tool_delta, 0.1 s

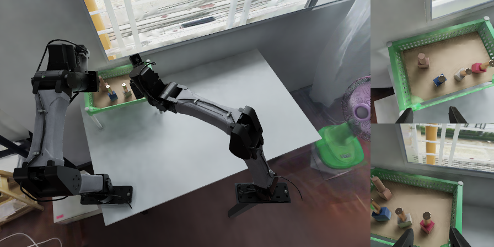R -175 665 551, -42 45 79, 88 -3 48, 42. L -340 634 512, -1 77 63, 100 0 1, 41. Camera 937, -1 88 47, 100 1 0

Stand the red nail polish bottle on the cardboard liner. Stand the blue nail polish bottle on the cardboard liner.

R521505480499504503501 L499503488498501501501
